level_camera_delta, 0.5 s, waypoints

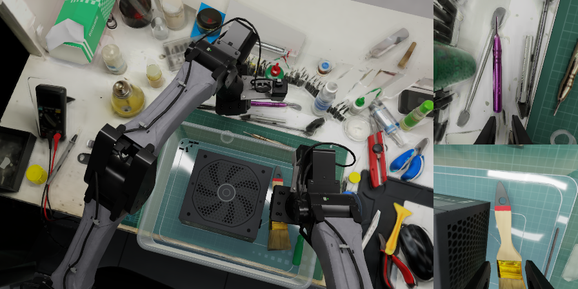R 138 906 153, -16 96 22, 97 19 -12, 40. L 60 929 383, 35 93 4, -5 7 -100, 20. Camera 963, 0 96 29, 100 0 0

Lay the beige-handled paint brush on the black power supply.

R495535508502502500499 L523524508505500497499
